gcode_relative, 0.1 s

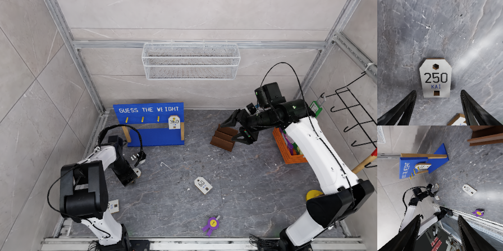R 330 -89 318, 23 67 -70, -32 -63 -71, 64. L 293 336 27, 6 -8 -99, -75 -67 1, 77. Camera -121 65 891, 64 -1 -77, -1 -100 1

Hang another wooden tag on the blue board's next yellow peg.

T1 G91 G1 X0.0 Y0.0 Z0.0 A0.0 B0.0 C0.0 S64.7
T2 G91 G1 X0.0 Y0.0 Z-2.9 A0.0 B0.0 C0.0 S77.6
